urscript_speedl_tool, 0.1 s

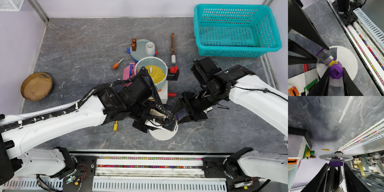R 98 582 156, -60 76 -26, 33 -6 -94, 37. L 38 590 139, 62 77 -13, -42 19 -89, 29. Camera 693, -3 92 38, 100 3 0

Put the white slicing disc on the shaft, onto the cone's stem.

speedl(in_tool([-0.005, -0.002, -0.004, 0.00, 0.00, 0.00]), a=5) # right
rq_move(169) # right
speedl(in_tool([0.000, 0.000, 0.000, 0.00, 0.00, 0.00]), a=5) # left
rq_move(206) # left
